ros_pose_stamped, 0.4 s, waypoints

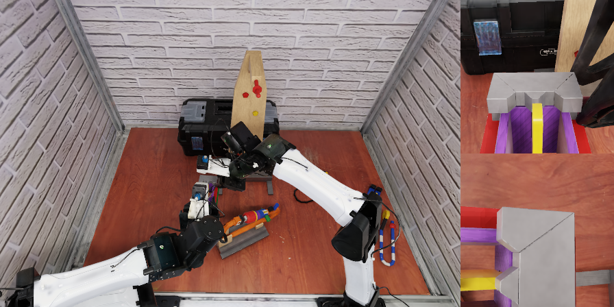R 310 88 226, 16 52 -84, 99 -5 16, 29. L 237 131 235, 95 -8 -31, -9 -100 0, 42. Camera -116 65 887, 63 -1 -78, 1 -100 1
right_pose: {position: {x: 0.3103, y: 0.0884, z: 0.2261}, orientation: {x: -0.680, y: -0.676, z: -0.252, w: 0.132}}
right_gripper: {position: 0.0295}
left_pose: {position: {x: 0.2372, y: 0.1306, z: 0.2347}, orientation: {x: 0.810, y: -0.033, z: 0.586, w: 0.027}}
left_gripper: {position: 0.0420}

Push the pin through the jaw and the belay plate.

right_pose: {position: {x: 0.3042, y: 0.0369, z: 0.2400}, orientation: {x: -0.734, y: -0.627, z: -0.228, w: 0.129}}
right_gripper: {position: 0.0339}
left_pose: {position: {x: 0.2370, y: 0.1328, z: 0.2337}, orientation: {x: 0.810, y: 0.019, z: 0.583, w: 0.058}}
left_gripper: {position: 0.0000}
